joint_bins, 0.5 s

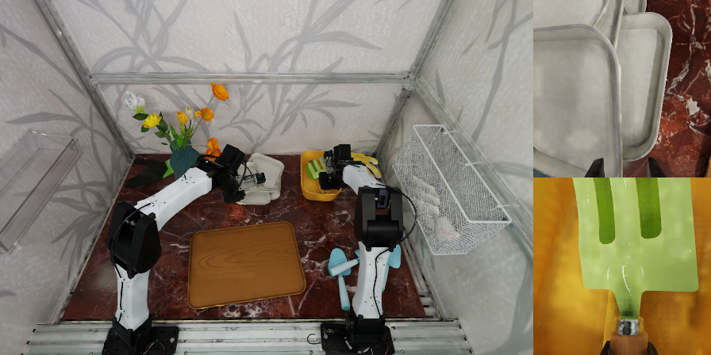R joints 2 126 97 -33 -8 -7, 531 -292 52, 47 13 -87, 15 -99 -7, 21. L joints -32 117 103 -49 -1 46, 429 45 136, 40 -21 -89, -90 -25 -35, 28. Camera -123 -43 864, 65 -1 -76, -1 -100 0

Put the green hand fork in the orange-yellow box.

136 140 154 114 137 150 0 128 140 126 147 124 131 76
